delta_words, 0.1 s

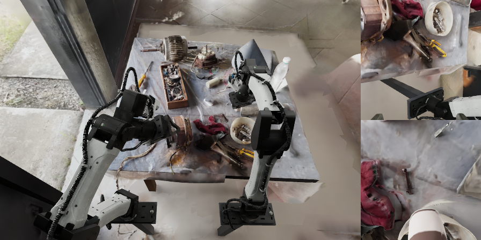R 249 773 586, -7 98 18, 95 1 32, 26. L -40 604 350, 63 71 31, 75 -66 -2, 61. Camera 884, -1 83 55, 100 1 0

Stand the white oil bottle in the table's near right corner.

R right 20 up 21 near 19 tipaway 4 ccw 3 tipleft 2 close 11 L right 4 up 2 near 1 ccw 2 tipright 2 open 1
